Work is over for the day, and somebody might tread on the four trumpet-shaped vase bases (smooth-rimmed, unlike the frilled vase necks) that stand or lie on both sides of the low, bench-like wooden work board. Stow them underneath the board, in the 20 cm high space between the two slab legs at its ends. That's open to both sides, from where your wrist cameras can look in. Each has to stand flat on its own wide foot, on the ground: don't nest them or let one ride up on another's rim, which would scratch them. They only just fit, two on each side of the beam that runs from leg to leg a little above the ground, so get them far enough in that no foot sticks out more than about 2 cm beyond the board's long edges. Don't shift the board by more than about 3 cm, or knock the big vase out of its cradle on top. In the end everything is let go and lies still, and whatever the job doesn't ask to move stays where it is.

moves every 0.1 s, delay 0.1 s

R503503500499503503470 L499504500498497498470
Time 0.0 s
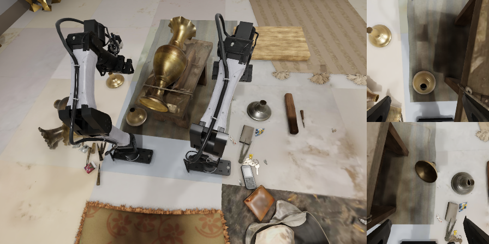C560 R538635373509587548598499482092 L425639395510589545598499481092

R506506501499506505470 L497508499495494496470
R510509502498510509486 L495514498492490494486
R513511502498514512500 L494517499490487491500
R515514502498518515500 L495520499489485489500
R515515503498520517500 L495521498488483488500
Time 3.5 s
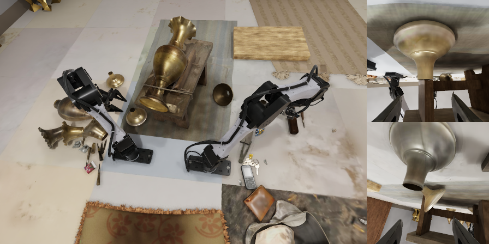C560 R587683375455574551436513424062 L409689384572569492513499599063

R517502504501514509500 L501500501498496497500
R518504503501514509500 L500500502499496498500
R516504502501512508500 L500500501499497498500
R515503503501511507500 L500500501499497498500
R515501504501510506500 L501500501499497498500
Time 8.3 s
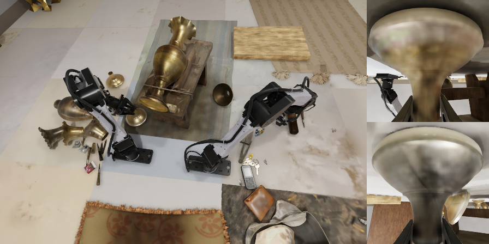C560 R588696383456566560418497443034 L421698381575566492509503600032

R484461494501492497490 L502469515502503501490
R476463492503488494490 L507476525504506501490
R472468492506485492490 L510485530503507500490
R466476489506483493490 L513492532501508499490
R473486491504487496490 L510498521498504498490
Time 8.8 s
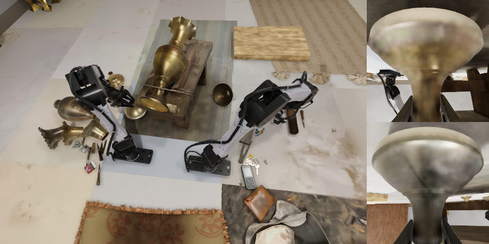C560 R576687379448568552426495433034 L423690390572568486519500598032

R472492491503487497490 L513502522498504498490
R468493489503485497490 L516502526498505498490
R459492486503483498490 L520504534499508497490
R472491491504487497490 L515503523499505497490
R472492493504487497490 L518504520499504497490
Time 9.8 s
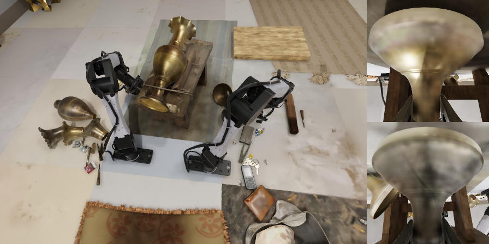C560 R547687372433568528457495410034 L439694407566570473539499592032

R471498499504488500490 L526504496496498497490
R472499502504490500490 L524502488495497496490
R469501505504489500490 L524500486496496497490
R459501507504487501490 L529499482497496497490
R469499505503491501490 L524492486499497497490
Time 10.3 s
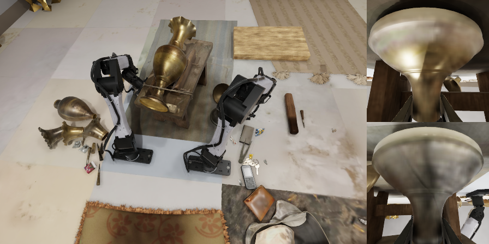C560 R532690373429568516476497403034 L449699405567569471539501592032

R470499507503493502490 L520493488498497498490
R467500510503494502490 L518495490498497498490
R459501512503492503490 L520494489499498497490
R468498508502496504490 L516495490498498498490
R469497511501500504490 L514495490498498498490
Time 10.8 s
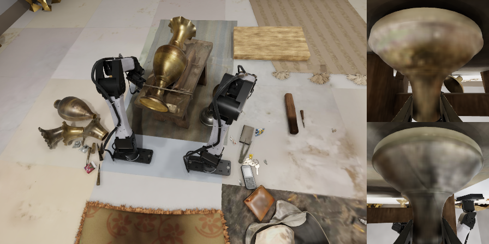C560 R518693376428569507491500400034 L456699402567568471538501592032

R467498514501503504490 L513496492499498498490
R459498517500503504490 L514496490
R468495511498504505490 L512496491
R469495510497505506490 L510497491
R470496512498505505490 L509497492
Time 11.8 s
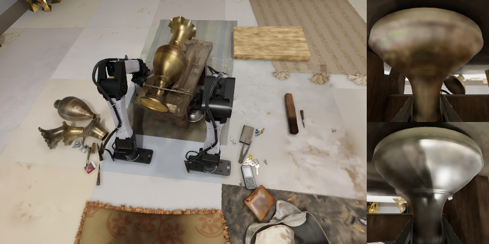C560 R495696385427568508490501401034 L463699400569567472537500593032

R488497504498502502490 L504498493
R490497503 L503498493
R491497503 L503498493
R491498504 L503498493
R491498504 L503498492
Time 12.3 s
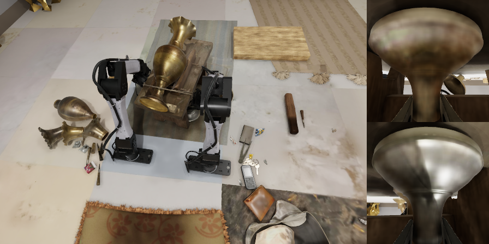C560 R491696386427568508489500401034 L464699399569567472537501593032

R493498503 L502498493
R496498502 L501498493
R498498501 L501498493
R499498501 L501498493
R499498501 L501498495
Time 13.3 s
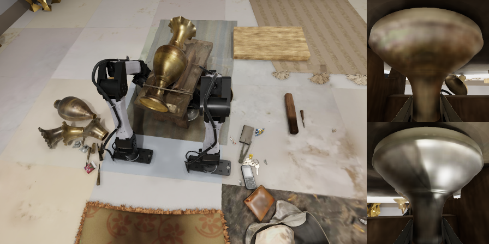C560 R490696387427567508488499401034 L464699398569567472537501593032

R499498501
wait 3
R500499500500500501528 L500500500500500500531
R500500499500500500528 L500500499500500500531
R501501499500500499523 L500501499500500500525
R503503499 L499504499
R504504499500500496500 L498507499
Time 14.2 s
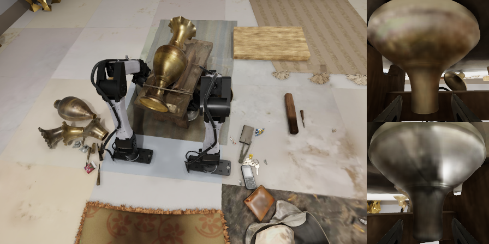C560 R489695387424565508488499401061 L465697398570567473537499593062

R504504499500500496500 L498507499
R512498498499500496500 L491500502
R519491497499500496500 L483493505
R530480498501500496500 L474482512
R540471504505500496500 L465475524505501501500
R545473508508497493500 L461480529507499502500
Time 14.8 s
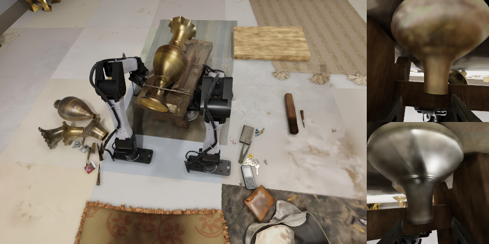C560 R495689384424565505486492401061 L459689397570564470535506594062

R546480511510494491500 L460490530507497502500
R547487511510493489500 L459497528504496502500
R548496512509492487500 L458502528502493502500
R550503512507491486500 L457505530502491502500
R551506512506490485500 L457506530501489502500
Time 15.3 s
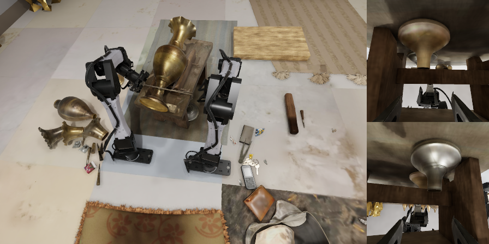C560 R510678389430571511490506401061 L444683407573566481524501597062

R540509509504491488500 L467508523501492502500
R540510509504490488500 L467509522500491502500
R543510509504490487500 L464509524500489501500
R550510512505490485500 L457509528499486501500
R540511507503492488500 L466509522498489500500
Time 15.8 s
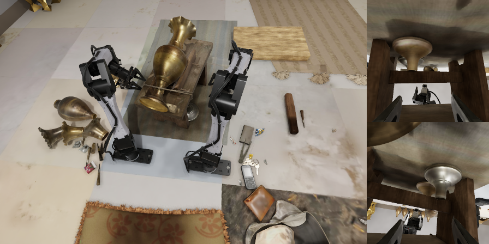C560 R525676395440579513500516401061 L431682416574567494509499600062

R539513507502491488500 L468508522498489500500
R541513508501490487500 L466508524499487500500
R548514511502489486500 L459508528499484499500
R539514506501491488500 L466509522498487499500
R538517506500490488500 L466510522498487499500
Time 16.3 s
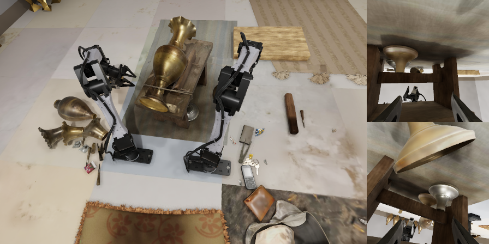C560 R537676400450585514512523403061 L418682423575566506492499600062

R538517507500489488500 L464511524499486499500
R543519510501488487500 L457511527499484499500
R536519505499491489500 L464511521499487499500
R532522505498490489500 L464511521499487499500
R530524507498488489500 L463511523499486499500
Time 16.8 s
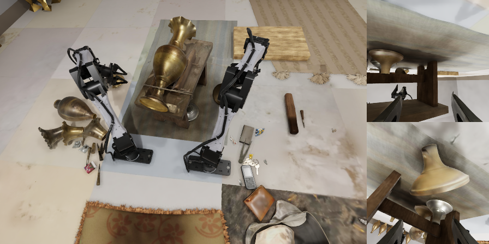C560 R547678405459590514526526407061 L406683430573566518476500597062

R532528510498487488500 L456512525499484499500
R527526505497489490500 L464513519498487498500
R520529505495488491500 L464514519498486498500
R516531507495487490500 L461514521499485498500
R514537510494485490500 L455514524499483498500
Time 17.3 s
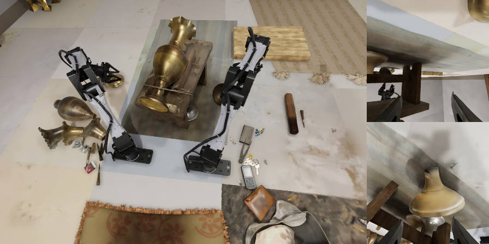C560 R554683410467594511539524411061 L393683438569565531460499592062

R510532507494487492500 L464514517498487498500
R504532507494487492500 L464515516498486498500
R501530505494488492500 L464515518499486498500
R500530506494488492500 L461515519499485498500
R501529505494489493500 L464516515498487497500
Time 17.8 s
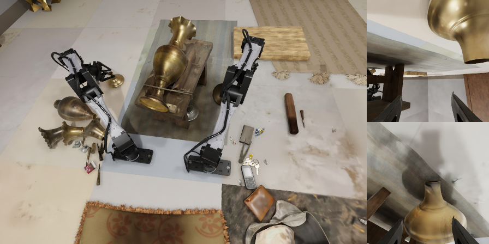C560 R552691414473596504553519417061 L380684444563564544444498583062

R505524502495492495500 L469517512498488497500
R508519500496495496500 L474517510498490498500
R509515499496497496500 L478516508498491498500
R509515499496498497500 L480516508499493498500
R508516498496498497500 L481516507499493498500
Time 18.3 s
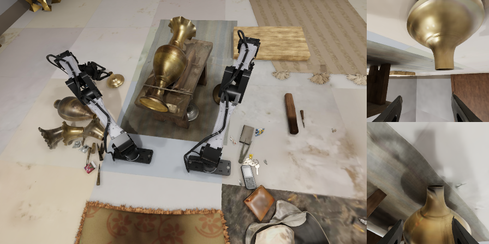C560 R552693415475597503557517420061 L372686448559563550435500576062

R507517497495498498500 L482516506499494498500
R505514496496498498500 L482516505499494499500
R504508497497499498500 L482516505499495499500
R502502498 L483516504498495499500
L486517502498496499500
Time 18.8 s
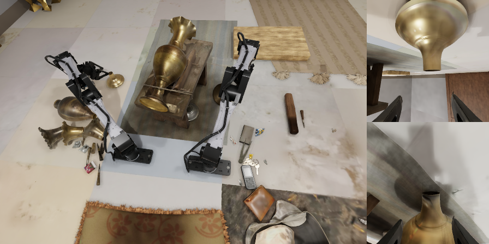C560 R554697415477597498559512420061 L369686451556563554432499573062

L489516500498497499500
L490515499498498499500
L490515499
L490515500
L492514499
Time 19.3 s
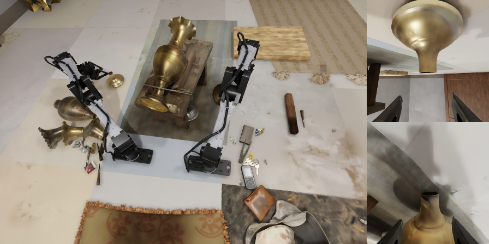C560 R554697415478597498559512420061 L367688451556563554430500572062

L496508499
L498502500
hold
hold
hold
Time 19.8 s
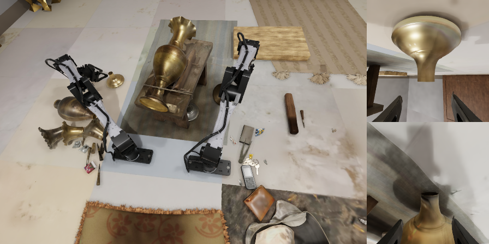C560 R554697415478597498559512420061 L366690450556563554430501571062

hold
hold
R498510498498498503500 L505506504
R495520495496497506500 L510512507
R494531495495496507500 L519518510
R492536495496496507500 L525509514
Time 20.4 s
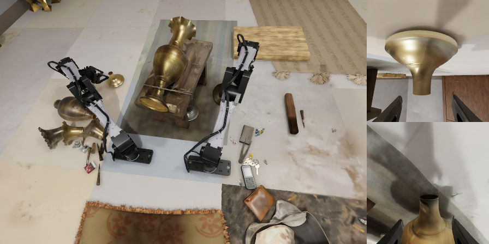C560 R553702414475597494560511421061 L365700452555563554429502570062

R492531495497497506500 L527497516
R492525495497498505500 L525490514
R493515495498499504500 L517486507
R495510496499499503500 L510484503
R495506496499499503500 L507482501
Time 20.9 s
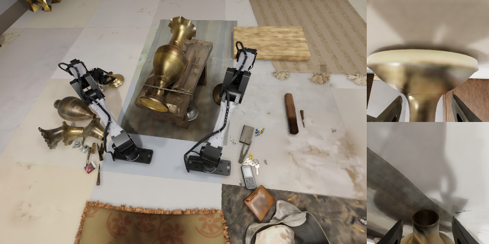C560 R552710413472596491561511422061 L371704456556563553429504571062

R496504497 L507481501
R496504497499499503494 L507481501502500502493
R496505497499500502494 L507481501502500502493
R496504497 L506483502
R497503498 L505489502
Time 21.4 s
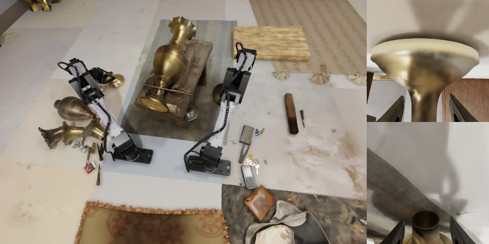C560 R551711413470595490562511422056 L372700456555563554429502570056

L503498501
L501504499
L500504499
L500503500
R500500500500500500492 L500501500500500500493
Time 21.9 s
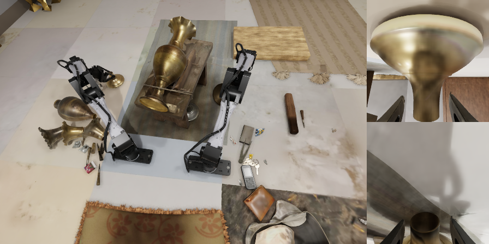C560 R551711413470595490562511422056 L373699457555563554429501570056

R500500500500500500492 L500501500500500500493
hold
hold
hold
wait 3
R500500500500500500460 L500500500500500500460
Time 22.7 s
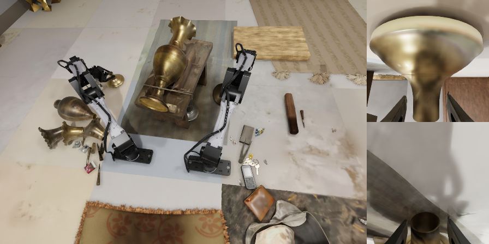C560 R551711413470595490562511422049 L373700457555563554429501570049

R500500500500500500460 L500500500500500500460
R501500499500500500464 L500500500500500500468
R501500499500500500464 L500500500500500500468
R500500499500500500464 L500500500500500500468
R500489497 L500489501
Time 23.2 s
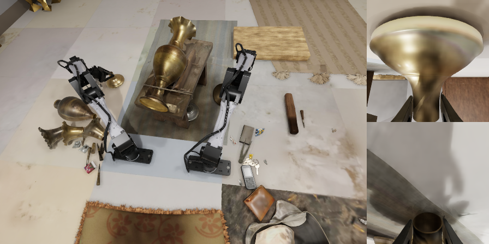C560 R551711413470595490561512422036 L373700457555563554429501570033

R499478494 L500479500
R498465494504498500490 L508468500501503501490
R498453495509495500490 L516461503504507501490
R500449501516493499490 L529465505507512501490
R502447508521491499490 L539475506508516501490
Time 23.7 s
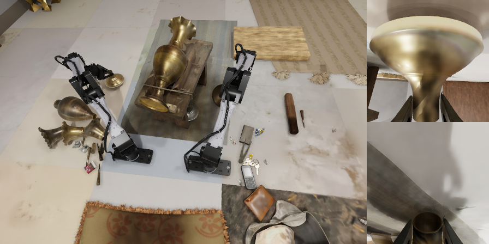C560 R549708409469594488564512424036 L377691454556567549431505572033

R502451511522491500490 L543486502507517500490
R501458510521491501490 L544485501507517499490
R502463509520491501490 L544485499508517499490
R503463509521491501490 L545484495507517498490
R504462510522491501490 L547482494507517498490
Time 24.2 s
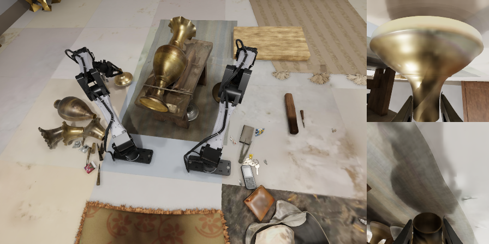C560 R549702413469595504573526437036 L394693453565567535448506585033

R503461510522491501490 L547479495508517498490
R503461510522491501490 L547477495508517498490
R502461510522491501490 L547479494508516497490
R502461510523491501490 L546482493508516497490
R501461510523491501490 L546484493507515496490
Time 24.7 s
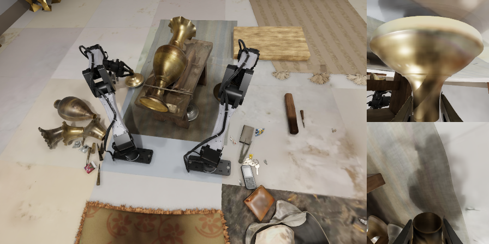C560 R549699416466592519579539452036 L413693449571567520467507594033

R501461509523491501490 L545484494507515496490
R500461509523491501490 L546485493507515496490
R500461509523491501490 L546485492506514496490
R500461509523490501490 L546486492506514496490
R500460509523490501490 L546487492506513495490
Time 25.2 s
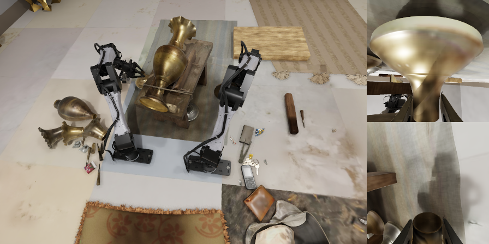C560 R549697418462587533583547470036 L431695446574567506487506599033

R500460509524491501490 L544488492506512495490
R499459508525491501490 L544489492506510495490
R498459507525490501490 L544489492506509495490
R498459506524491501490 L540487492505507495490
R497458507526490500490 L541487490503504495490
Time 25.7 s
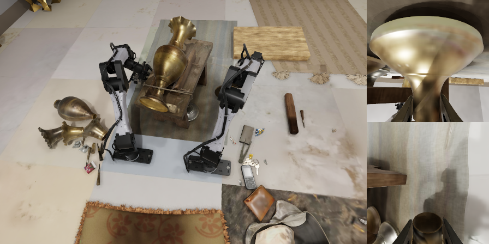C560 R548695420457578546585552491036 L449699441574567496502504600033

R495458506528488500490 L541488489503501494490
R496459505523491500490 L530487491501499495490
R495458503524490501490 L528488489498499495490
R495457503528489500490 L528490489498498495490
R493456501531488500490 L529491489499498496490
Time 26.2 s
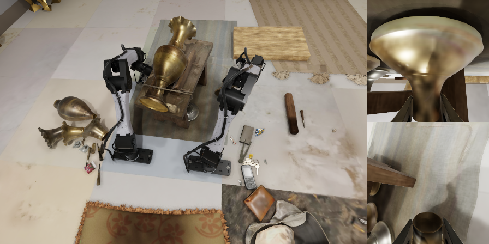C560 R546694421452567557585551513036 L461699437575566497504500600033

R491456499532487500490 L531492487498498496490
R488456497532486500490 L527493489498499497490
R486457495532486500490 L522493491498499497490
R485458493532485500490 L519494493498499498490
R484459491531485500490 L518494494
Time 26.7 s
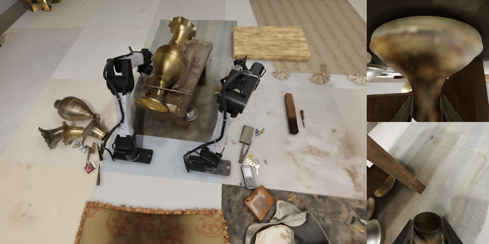C560 R542692421444547568582541540036 L471699433576565497504501600033

R483460489531485499490 L516495494
R482461487531485499490 L515495494
R479462486531485498490 L512495495
R476464484530485498490 L510496496
R470469485527485498490 L509496496
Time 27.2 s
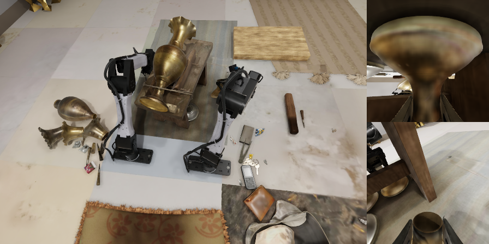C560 R536690418435526571576519562036 L476699431576564497503501600033

R466473487524485498490 L509496496
R459480495517487500490 L507496497
R455488501509490502490 L505497497
R464494503501493505490 L503496498
R468505507496496506490 L503496498
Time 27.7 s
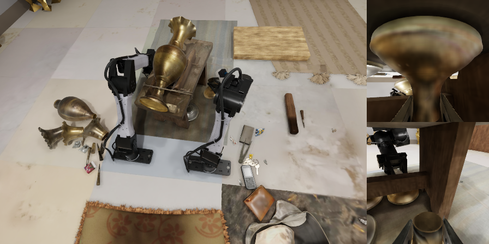C560 R521687416426512566566497575036 L477699431576564497503501600033

R471510512497500504490 L503496498
R478507512497501503490 L502496499
R483508510496502503490 L502497499
R488507511499502502490 L502497499
R497505506500502501505 L502497499
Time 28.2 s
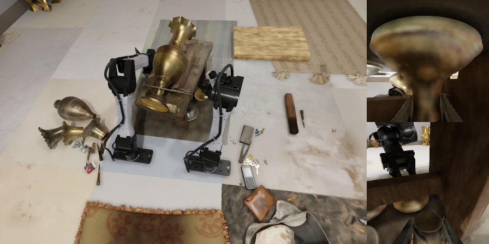C560 R511692419425512565565499576036 L478699431576565497503501600033

R504504499 L502497499
R512503494 L501497500
R513505491 L501497500
R513505492 L500497500
R513506492 L500497500
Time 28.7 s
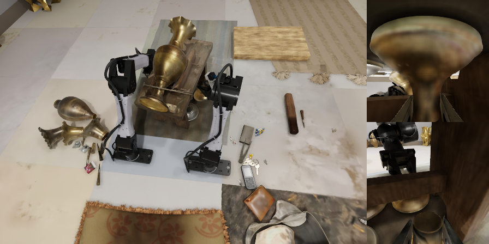C560 R511693418424511564565500576036 L478699430576564497503502600033

R513507493 L501497500
R513508493 L501497500
R512508494 L500497500
R513509494498502500514 L500498501
R513509494498502500506 L500498501
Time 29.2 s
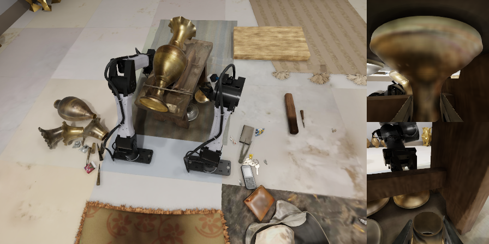C560 R514695416424511564565501576041 L478699430577564496503502600033

R512506495 L500498501
R508503497
R506502498
R505502498
R506502498
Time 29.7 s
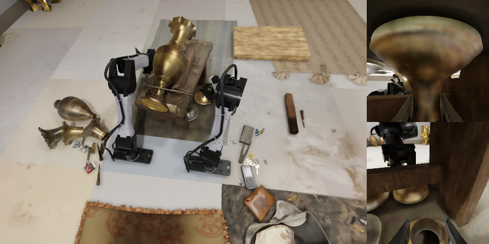C560 R515696415425512565565500576043 L478699430577564496503502600033

R506502498
R505501499
R502501500
hold
hold
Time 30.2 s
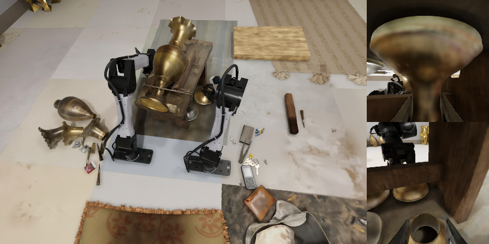C560 R516697414425512565566501575043 L478699430577564496503502600033

hold
hold
R501499501500500500460 L498500501
R500498500500500500460 L497500502
R501499501500500500466 L496500503
